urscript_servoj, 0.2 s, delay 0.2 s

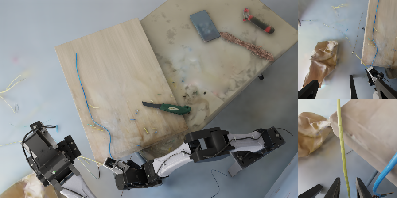R joints 76 141 91 -4 28 32, 209 209 -51, 58 37 -73, 56 -83 2, 26. L joints 13 76 99 -84 7 11, 275 358 312, 48 1 -88, 1 -100 0, 92. Camera -113 252 1415, 33 -19 -92, -51 -86 0
servoj([1.3270, 2.4589, 1.5816, -0.0703, 0.4902, 0.5625]) # right
rq_move(184) # right
servoj([0.2290, 1.3324, 1.7227, -1.4625, 0.1135, 0.1887]) # left
rq_move(0) # left

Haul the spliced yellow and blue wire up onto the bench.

servoj([1.3186, 2.4807, 1.5972, -0.0600, 0.4813, 0.5553]) # right
rq_move(195) # right
